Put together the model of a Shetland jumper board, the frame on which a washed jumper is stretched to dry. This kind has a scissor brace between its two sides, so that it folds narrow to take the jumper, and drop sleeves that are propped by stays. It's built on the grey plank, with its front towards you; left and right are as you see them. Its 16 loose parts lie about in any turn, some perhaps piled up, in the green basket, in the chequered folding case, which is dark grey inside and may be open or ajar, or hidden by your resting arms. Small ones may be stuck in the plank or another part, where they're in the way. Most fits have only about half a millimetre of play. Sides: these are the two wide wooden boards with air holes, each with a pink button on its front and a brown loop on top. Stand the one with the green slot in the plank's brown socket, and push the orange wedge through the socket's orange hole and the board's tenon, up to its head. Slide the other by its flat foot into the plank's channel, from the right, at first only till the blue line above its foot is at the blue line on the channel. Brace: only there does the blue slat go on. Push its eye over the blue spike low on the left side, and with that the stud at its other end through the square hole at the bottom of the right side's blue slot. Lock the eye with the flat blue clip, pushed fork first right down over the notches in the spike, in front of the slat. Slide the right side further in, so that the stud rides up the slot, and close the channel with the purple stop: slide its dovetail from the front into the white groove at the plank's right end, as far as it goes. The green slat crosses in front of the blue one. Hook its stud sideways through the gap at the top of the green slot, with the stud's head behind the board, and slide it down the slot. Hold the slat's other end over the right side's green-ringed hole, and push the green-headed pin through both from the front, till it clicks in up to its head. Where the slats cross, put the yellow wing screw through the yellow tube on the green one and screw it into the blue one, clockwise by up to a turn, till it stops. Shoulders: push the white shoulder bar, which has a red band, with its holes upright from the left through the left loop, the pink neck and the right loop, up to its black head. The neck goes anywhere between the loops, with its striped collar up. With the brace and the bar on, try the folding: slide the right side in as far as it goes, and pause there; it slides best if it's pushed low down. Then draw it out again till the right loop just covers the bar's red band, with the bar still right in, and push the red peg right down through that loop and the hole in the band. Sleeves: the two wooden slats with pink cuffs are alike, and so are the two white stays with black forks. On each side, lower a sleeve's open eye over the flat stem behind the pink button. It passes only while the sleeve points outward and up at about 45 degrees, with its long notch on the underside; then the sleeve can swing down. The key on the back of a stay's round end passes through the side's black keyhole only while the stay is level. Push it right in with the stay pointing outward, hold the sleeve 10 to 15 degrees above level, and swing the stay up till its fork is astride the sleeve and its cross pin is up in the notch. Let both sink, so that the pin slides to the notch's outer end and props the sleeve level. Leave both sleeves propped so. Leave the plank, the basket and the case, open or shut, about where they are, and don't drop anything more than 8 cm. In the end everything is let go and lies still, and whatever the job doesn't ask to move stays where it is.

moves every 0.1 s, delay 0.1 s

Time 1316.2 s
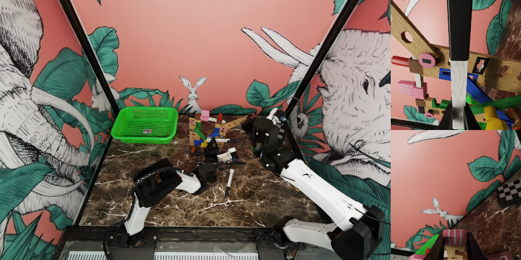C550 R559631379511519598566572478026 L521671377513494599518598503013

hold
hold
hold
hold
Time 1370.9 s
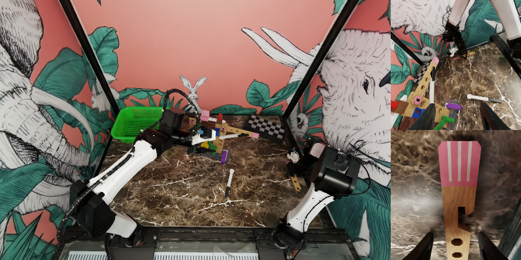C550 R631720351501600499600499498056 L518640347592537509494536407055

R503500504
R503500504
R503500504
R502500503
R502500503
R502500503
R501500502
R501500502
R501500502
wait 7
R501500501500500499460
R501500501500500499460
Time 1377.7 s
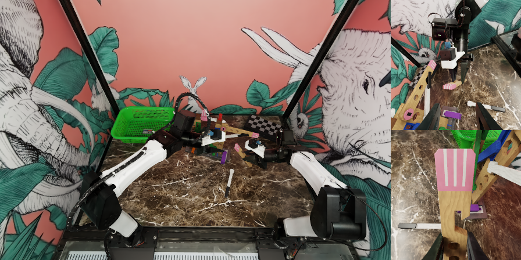C550 R555676358421553531529488595028 L527644348593537507494534406044

R474464498518484512490
R477465496517486512490
R478466495516486511490
R480468494514487511490
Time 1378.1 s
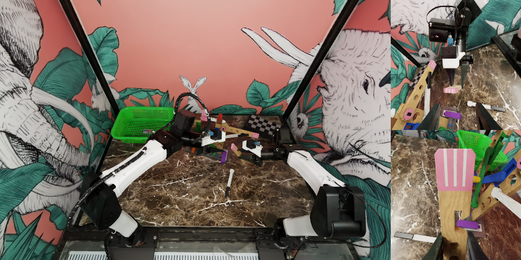C550 R549672357416546528521480596028 L527644348593537507494534406044

R482470493513488510490
R484471493512489510490
R485472493512490509490
R486472492512490509490
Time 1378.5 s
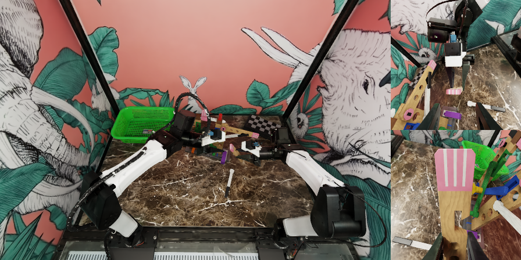C550 R547670356413542525516477596028 L527644348593537507494534406044

R486472491512490509490
R488473492511491509490
R490475493510493508490
R492476494509494507490
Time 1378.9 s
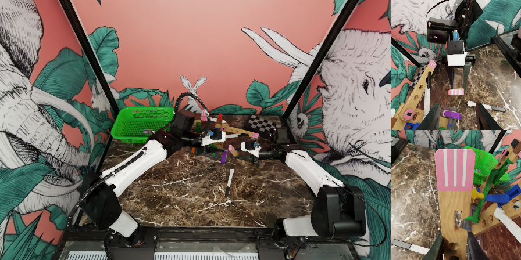C550 R545669356411540523513474596028 L527644348593537507494534406044

R492477494508494507490
R492478493508494507490
R492478493508494507490
R493479494507495506490
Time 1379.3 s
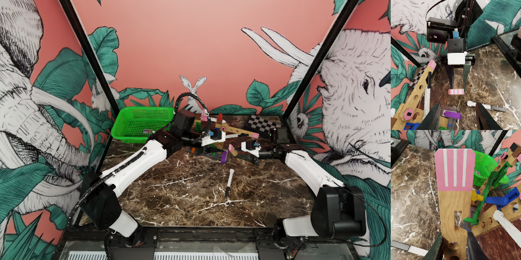C550 R544668356410538522512472595028 L527644348593537507494534406044

R495483495506496504490
R498490497503498503490
R499496500
hold
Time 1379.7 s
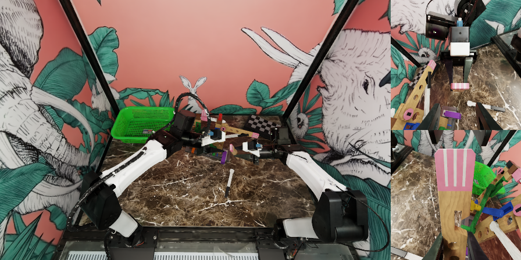C550 R543663354408532520509467594028 L527644348593537507494534406044

hold
hold
hold
hold
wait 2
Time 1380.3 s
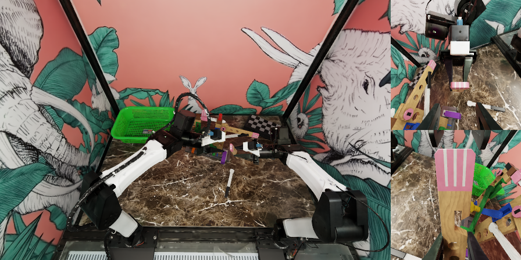C550 R543663354407532520509467594028 L527644348593537507494534406044

hold
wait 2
L508502500501499501500
L515503499
L519504500501499502500
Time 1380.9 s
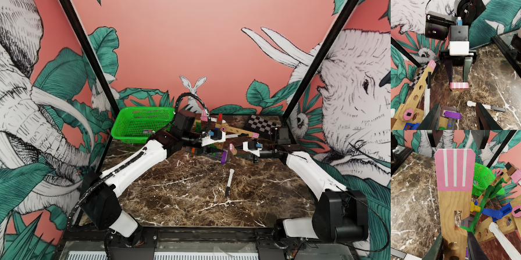C550 R543663354407532520510467594028 L527644347593537507493535406044

L518508503
L515510508499497501500
L512510508499497501500
L512508508499497500500
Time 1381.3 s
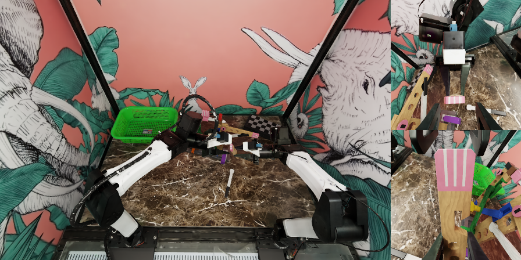C550 R543663354407532521510467594028 L532645346592538506492535407044

L511505507
L511504506
L511504506
L510504506
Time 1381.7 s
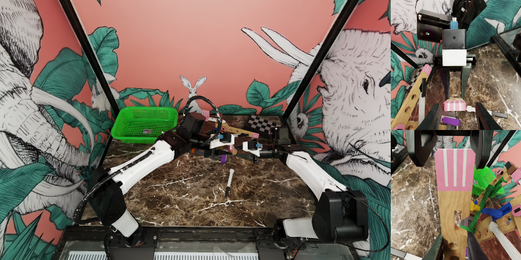C550 R543663354408532521510467594028 L534646346592539507492535407044

L508504506
L506503506
L505502506
L505502505
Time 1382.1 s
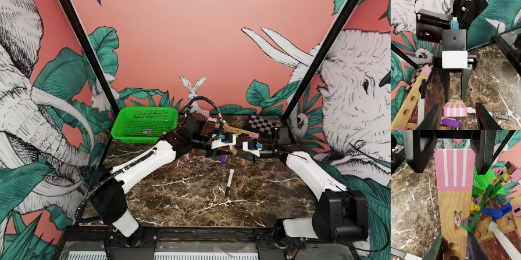C550 R543663354408532521510467594028 L536647347592539507492535407044

L504502504
L502502503
hold
hold
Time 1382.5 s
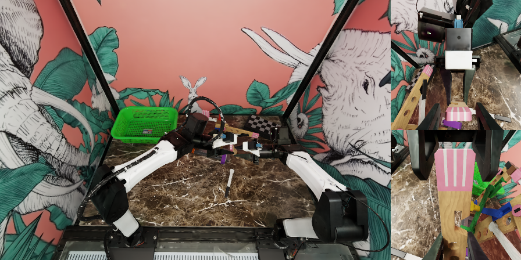C550 R543663354408532521510467594028 L537647348592538508494535406044

hold
hold
hold
L500501500500500501460
L500501500500500500460
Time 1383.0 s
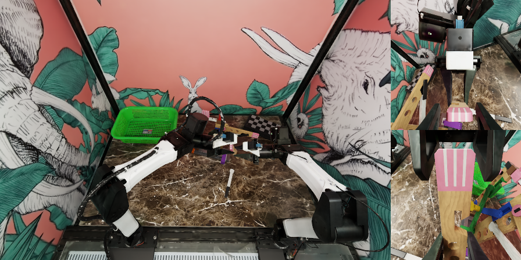C550 R543663354408532521510467594028 L537647348592538508494535406035

L500501500500500500474
L500501500500500500474
L500501500500500500474
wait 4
R500500500500500500514
R500500500500500500513
R500500499500500500512
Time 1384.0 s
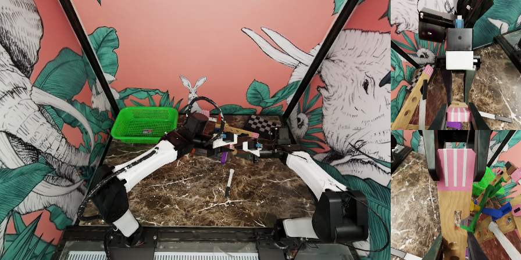C550 R543663354408532521510467594040 L537647348592538508494535407026

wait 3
L497500503498499501490
L494499507497497501490
L493499507495496501490
L492499507494496501490
L489499507494496502490
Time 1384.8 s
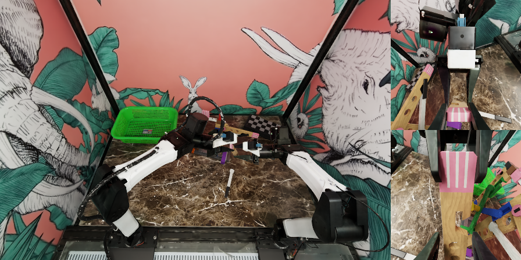C550 R543663354408532521510467594040 L536647349592538509495533406026

L487500506493496503490
L486500504492496503490
L485499502492497503490
L481501500491497504490
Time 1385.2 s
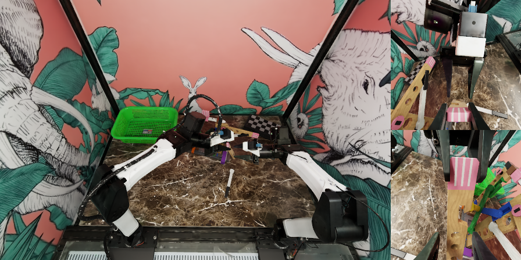C550 R543663354408532521510467594040 L533649351591541510498528404026

L477501497490497505490
L468503491487496507490
L461504484484496508490
L456503476483496508490
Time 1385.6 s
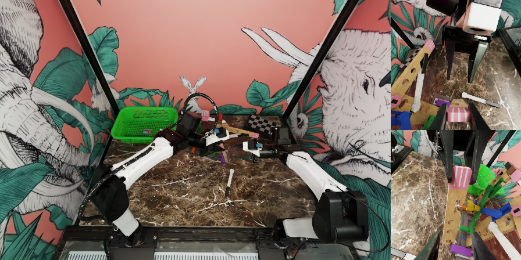C550 R543663354408532521510467594040 L526654352586550511503516401026

L454504469481497507490
L459508466481498507490
L460511463479499507490
L460511461478498507490
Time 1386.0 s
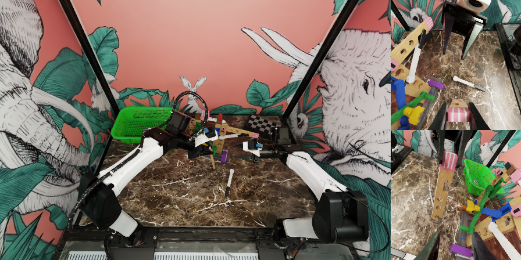C550 R543663354408532521510467594040 L515655348582557509508505400026

L462509462479498506490
L461504459478497505490
L461501457477496504490
L467500461479496503490
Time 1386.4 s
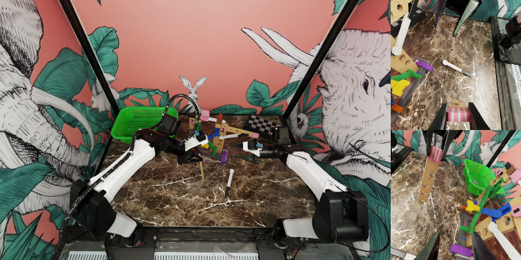C550 R543663354408532521510467594040 L502658340577564502514487402026

L468497462477493501490
L468493463475491500490
L468487470474487499490
L471481475475484498490
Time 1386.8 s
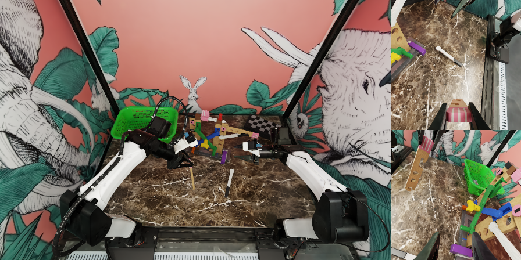C550 R543663354408532521510467594040 L494658335575566499524472407026

L477475485477482496490
L481467494480480494490
L484462506483479492490
L486460513484478492490
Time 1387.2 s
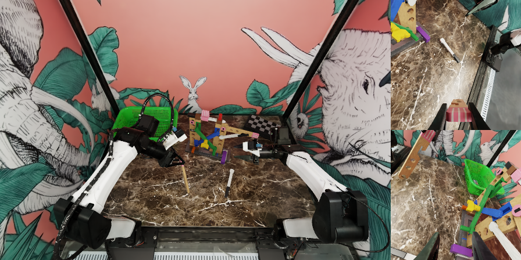C550 R543663354408532521510467594040 L485651336575566504544455422026

L492470507487485493490
L495475512488486493490
L495478516488486493490
L494475522489485493490
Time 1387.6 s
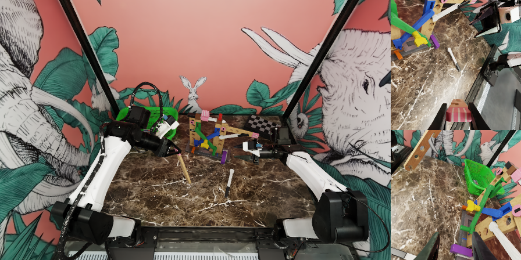C550 R543663354408532521510467594040 L483644342576563512553449433026

L494473528492485493490
L496474530493486493490
L496475534494486494490
L497480525495489495490
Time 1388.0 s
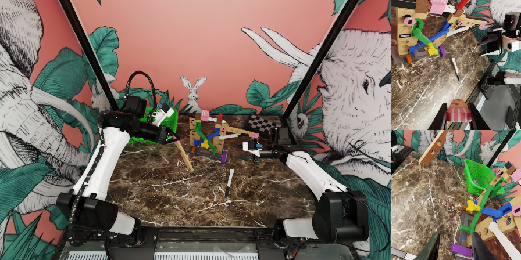C550 R543663354408532521510467594040 L482637353577561521561442445026

L497483527496489496490
L496484530497489496490
L496484536498488497490
L496487532498489497490
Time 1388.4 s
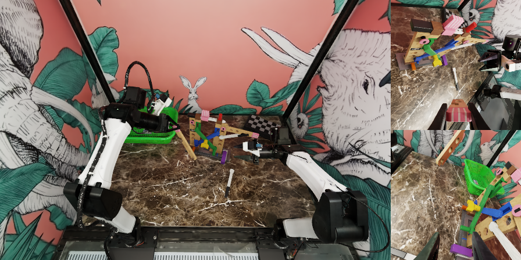C550 R543663354408532521510467594040 L482633363576559527564438454026

L496490526498491498490
L496490521499492498490
L496490519499493498490
L496492516499494499490
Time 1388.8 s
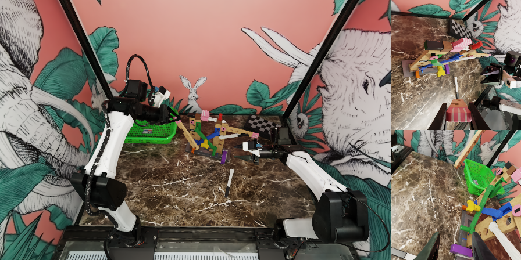C550 R543663354408532521510467594040 L482631372575558532566436461026

L497493513500495499490
L497494511500495499490
L497494509500496499490
L497493510500496499490
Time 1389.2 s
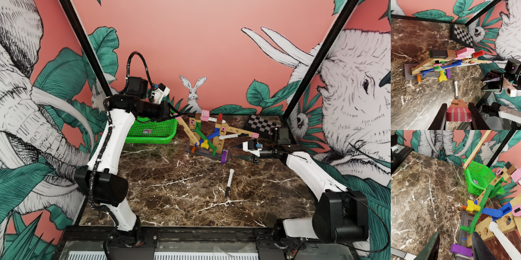C550 R543663354408532521510467594040 L482630377574558535567435465026

L497493510500497499490
L497494508
L497495505
L497495502
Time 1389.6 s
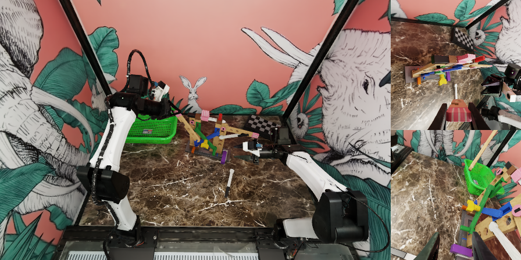C550 R543663354408532521510467594040 L482630380573557536568434467026

L497495500
L496496499
L496496499
L496496499
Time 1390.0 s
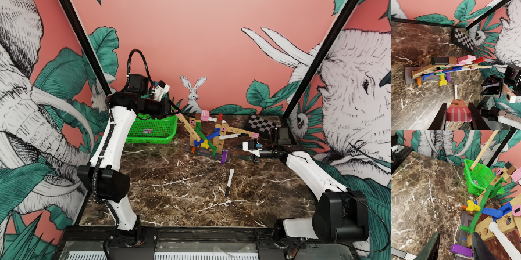C550 R543663354408532521510467594040 L482630380573557537568434467026

L497496499
L499499498
L500502498
L500502498
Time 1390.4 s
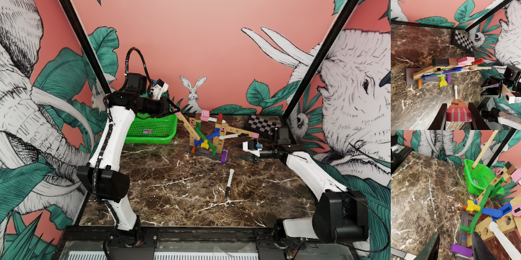C550 R543663354408532521510467594040 L481628380573556538568435466026

L500502498
hold
hold
hold
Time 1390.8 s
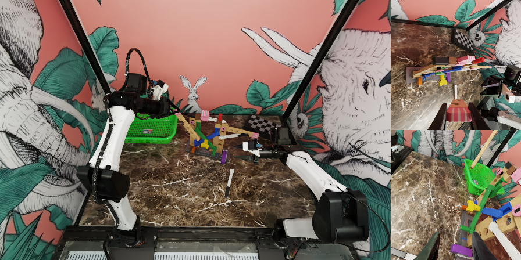C550 R543663354408532521510467594040 L481628380573557537568434467026

L499499515499495499490
L497498530498491498490
L497498529498491498490
L495498529498490498490
L493497526497489497490
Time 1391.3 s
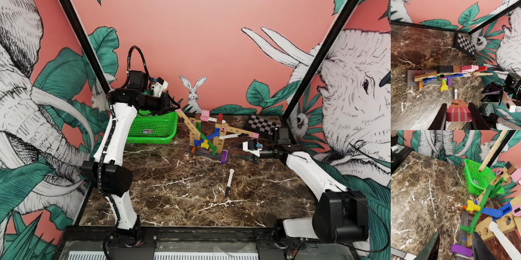C550 R543663354408532521510467594040 L481629386572557540569433473026

L490492525497488496490
L487494523496488496490
L487496516496490496490
L489497510495491497490
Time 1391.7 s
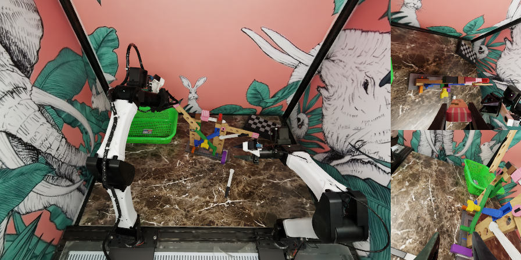C550 R543663354408532521510467594040 L479628393569557545569430483026

L493498505496494498490
L497498503498497499490
R510497499
R520494498 L499501502
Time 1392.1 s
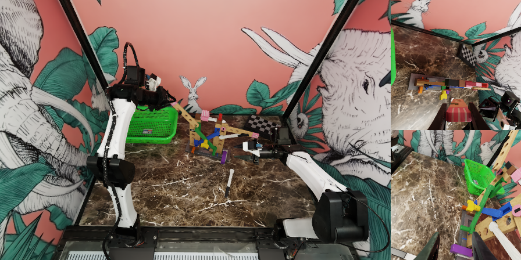C550 R543663354408532521510468594040 L477627395568557547569428488026

R525491494501499498510 L499500502
R525487491502498498510 L499500502
R510495481502493493505 L499499502
R498504474502490489500
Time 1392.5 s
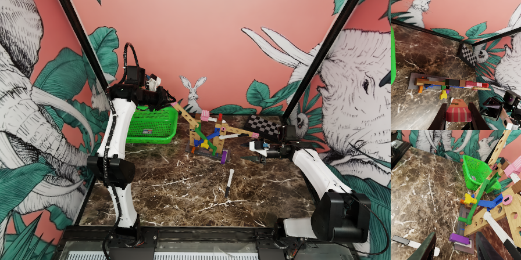C550 R551661353410536523510465593049 L477628395568557546568428489026

R491513470503488483500
R488517468505487479500
R490520469508488476500
R494523471508488475500
